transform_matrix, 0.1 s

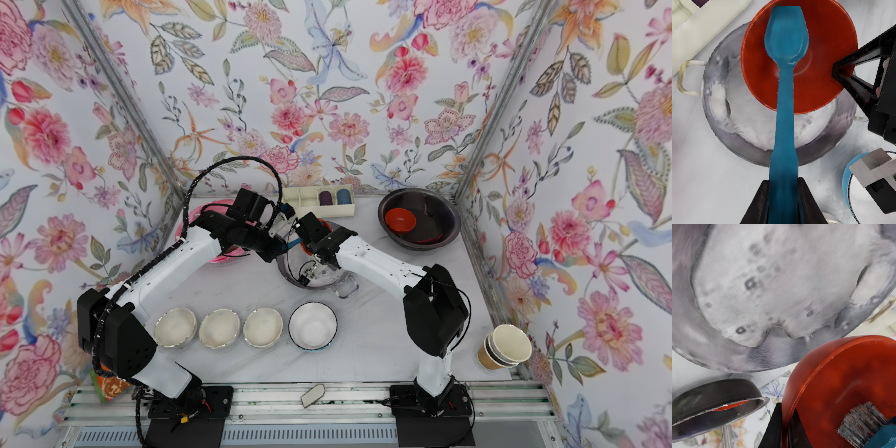R 371 -44 156, 60 -1 -80, 51 78 37, 6. L 344 83 207, 35 -43 -83, -73 -68 5, 19. Camera -125 -64 872, 64 0 -77, -1 -100 0
right matrix: -0.618 0.507 0.601 0.371 0.628 0.778 -0.011 -0.044 -0.473 0.371 -0.799 0.156; gripper: 0.006
left matrix: 0.590 -0.728 0.349 0.344 -0.591 -0.684 -0.428 0.083 0.550 0.046 -0.834 0.207; gripper: 0.019

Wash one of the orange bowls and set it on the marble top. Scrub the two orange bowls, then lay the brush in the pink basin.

right matrix: -0.626 0.508 0.592 0.368 0.623 0.782 -0.013 -0.044 -0.470 0.360 -0.806 0.155; gripper: 0.000
left matrix: 0.561 -0.785 0.261 0.339 -0.606 -0.605 -0.517 0.056 0.564 0.132 -0.815 0.196; gripper: 0.000
